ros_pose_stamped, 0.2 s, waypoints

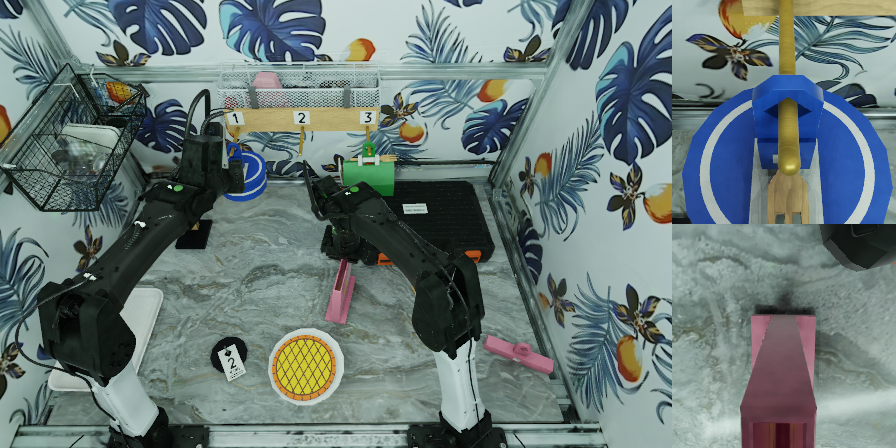R 371 -83 149, 18 -1 -98, -22 -97 -3, 21. L 519 188 295, 87 0 -50, 0 -100 0, 48. Camera -127 -58 898, 63 0 -78, -1 -100 0
right_pose: {position: {x: 0.3707, y: -0.0831, z: 0.1491}, orientation: {x: -0.989, y: 0.113, z: -0.091, w: 0.004}}
right_gripper: {position: 0.0206}
left_pose: {position: {x: 0.5191, y: 0.1879, z: 0.2946}, orientation: {x: 0.866, y: 0.002, z: 0.499, w: 0.000}}
left_gripper: {position: 0.0478}

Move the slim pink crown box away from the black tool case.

right_pose: {position: {x: 0.3742, y: -0.0893, z: 0.1446}, orientation: {x: -0.988, y: 0.116, z: -0.101, w: -0.014}}
right_gripper: {position: 0.0150}
left_pose: {position: {x: 0.5191, y: 0.1880, z: 0.2946}, orientation: {x: 0.866, y: 0.002, z: 0.500, w: 0.001}}
left_gripper: {position: 0.0484}
